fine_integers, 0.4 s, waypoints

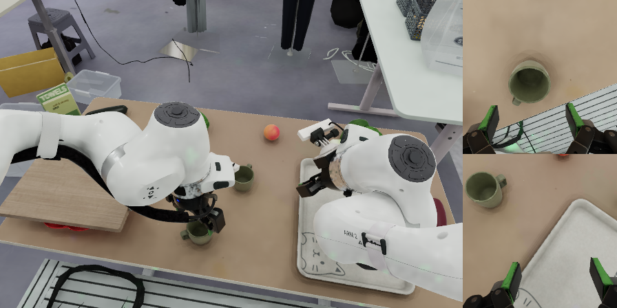R 479 -210 132, 49 20 -85, 62 -77 18, 81. L 334 66 93, 0 0 -100, -43 -90 0, 81. Camera -1 -71 744, 65 10 -75, 16 -99 0
47924,-20991,13226,-28134,-10699,-8664,8053,33367,6593,9274,30603,-6928,-14,8120

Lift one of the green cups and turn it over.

47925,-20991,13226,-28134,-10699,-8664,8120,34808,6343,4493,30813,-6401,-55,8120
